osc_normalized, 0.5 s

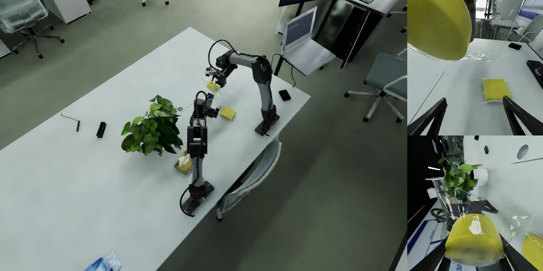R 359 -188 212, -3 96 -27, 2 -27 -96, 65. L 305 -129 138, 16 -91 -37, -98 -19 4, 92. Camera -266 579 1314, 34 -37 -86, -74 -68 0

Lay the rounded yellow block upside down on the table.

[-0.001, -0.001, -0.002, 0.000, 0.000, 0.000, -0.25, 0.223, 0.114, 0.116, -0.488, -0.013, -0.035, -1.00]
